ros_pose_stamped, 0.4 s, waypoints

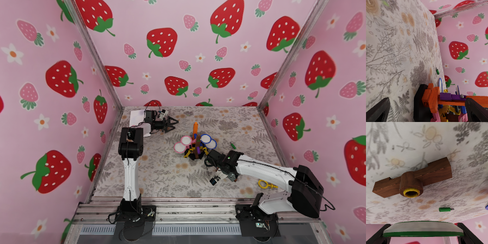R 202 -184 90, 37 -30 -88, 77 63 11, 79. L 509 118 84, 19 -95 -24, -21 -28 94, 96. Camera -118 62 886, 63 0 -78, -1 -100 -1
right_pose: {position: {x: 0.2021, y: -0.1844, z: 0.0900}, orientation: {x: 0.428, y: 0.869, z: -0.053, w: 0.242}}
right_gripper: {position: 0.0789}
left_pose: {position: {x: 0.5090, y: 0.1184, z: 0.0843}, orientation: {x: 0.787, y: -0.027, z: 0.142, w: 0.600}}
left_gripper: {position: 0.0955}

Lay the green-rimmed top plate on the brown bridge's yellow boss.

right_pose: {position: {x: 0.1921, y: -0.1903, z: 0.0680}, orientation: {x: 0.397, y: 0.880, z: -0.100, w: 0.242}}
right_gripper: {position: 0.0685}
left_pose: {position: {x: 0.5083, y: 0.1176, z: 0.0833}, orientation: {x: 0.786, y: -0.029, z: 0.144, w: 0.600}}
left_gripper: {position: 0.0956}
